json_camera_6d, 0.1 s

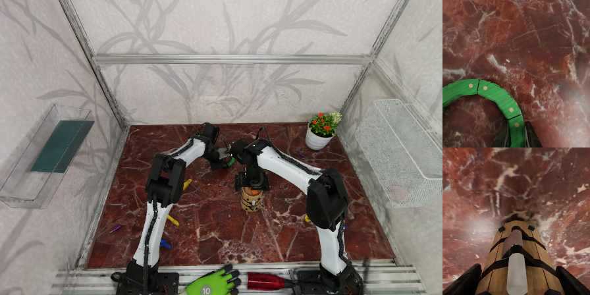R 118 171 890, 3 66 75, 100 -2 -1, 79. L 22 80 1049, 55 43 72, 23 75 -62, 17. Camera 885, 1 -63 -78
{"right": {"position": [0.118, 0.171, 0.890], "rotation": [-0.008, -0.748, 0.663, 1.000, -0.023, -0.014], "gripper": 0.079}, "left": {"position": [0.022, 0.080, 1.049], "rotation": [0.806, -0.501, -0.314, 0.227, 0.753, -0.618], "gripper": 0.017}}

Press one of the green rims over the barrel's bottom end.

{"right": {"position": [0.152, 0.138, 0.887], "rotation": [0.106, -0.770, 0.629, 0.994, 0.085, -0.064], "gripper": 0.071}, "left": {"position": [0.022, 0.072, 1.026], "rotation": [0.814, -0.489, -0.314, 0.213, 0.754, -0.621], "gripper": 0.012}}
